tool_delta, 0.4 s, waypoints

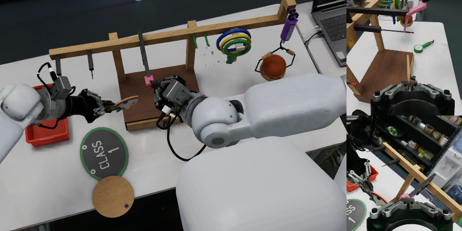R -55 952 558, -47 58 66, 59 -35 73, 0. L -157 1081 553, 67 67 31, 41 2 -91, 5. Camera 1314, 0 90 44, 100 0 0

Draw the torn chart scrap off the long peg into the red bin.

R504506475500501507500 L445484489518507486495
